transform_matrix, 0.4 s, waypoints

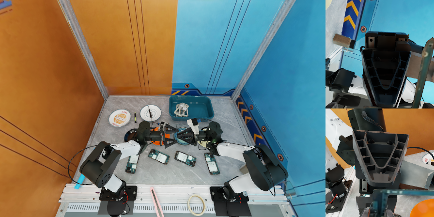R 244 -29 212, -1 100 -1, 96 0 -28, 14. L 243 -11 208, 1 -100 -3, 31 -3 95, 79. Camera -125 64 874, 65 0 -76, 1 -100 0
right matrix: 0.280 0.960 -0.006 0.244 0.008 0.004 1.000 -0.029 0.960 -0.280 -0.006 0.212; gripper: 0.014
left matrix: 0.951 0.310 0.006 0.243 0.016 -0.030 -0.999 -0.011 -0.310 0.950 -0.033 0.208; gripper: 0.079

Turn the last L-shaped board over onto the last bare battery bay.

right matrix: 0.278 0.961 -0.006 0.244 0.007 0.004 1.000 -0.029 0.961 -0.278 -0.006 0.213; gripper: 0.007
left matrix: 0.959 0.283 0.006 0.245 0.013 -0.020 -1.000 -0.011 -0.283 0.959 -0.023 0.213
